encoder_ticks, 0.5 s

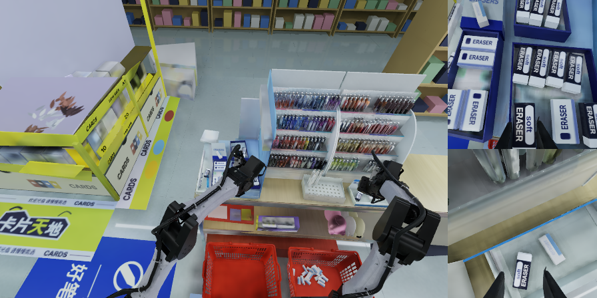R joints -34 120 89 -25 -1 -2, 443 -598 70, 48 -29 -83, -51 -86 0, 34. L joints -43 134 122 -46 -28 -39, 473 -24 125, 67 3 -74, 6 -100 2, 20. Camera -62 42 892, 68 -1 -74, -1 -100 0
1666,3414,3055,1765,2036,2022,34,1556,3577,3434,1527,1728,1607,20

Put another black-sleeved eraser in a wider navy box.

1689,3415,3040,1760,2100,2126,25,1556,3577,3434,1527,1728,1607,9
